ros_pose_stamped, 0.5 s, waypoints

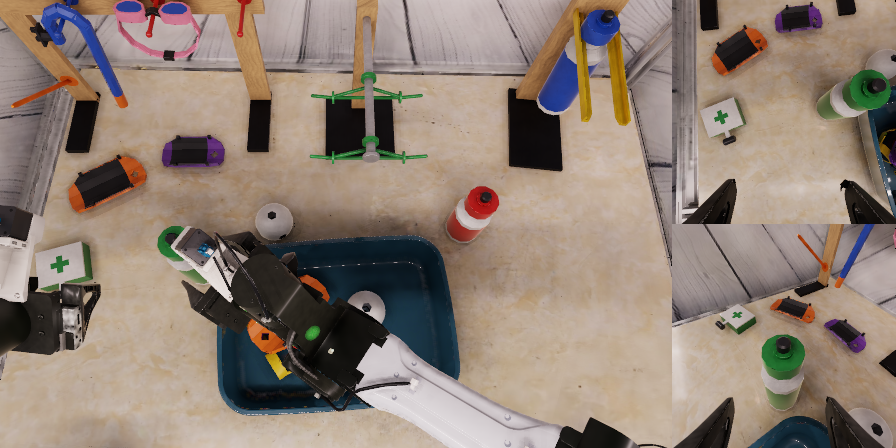R 301 170 175, 46 78 -43, 86 -52 -2, 68. L 254 327 224, 53 -4 -84, -8 -100 0, 79. Camera 154 -4 754, 34 1 -94, 2 -100 0
right_pose: {position: {x: 0.3012, y: 0.1696, z: 0.1752}, orientation: {x: -0.738, y: -0.412, z: -0.462, w: 0.270}}
right_gripper: {position: 0.0680}
left_pose: {position: {x: 0.2544, y: 0.3270, z: 0.2235}, orientation: {x: 0.959, y: -0.040, z: 0.279, w: 0.011}}
left_gripper: {position: 0.0788}

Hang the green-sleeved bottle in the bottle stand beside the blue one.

right_pose: {position: {x: 0.3201, y: 0.1929, z: 0.1665}, orientation: {x: -0.739, y: -0.412, z: -0.460, w: 0.269}}
right_gripper: {position: 0.0688}
left_pose: {position: {x: 0.2544, y: 0.3269, z: 0.2235}, orientation: {x: 0.959, y: -0.040, z: 0.279, w: 0.012}}
left_gripper: {position: 0.0794}
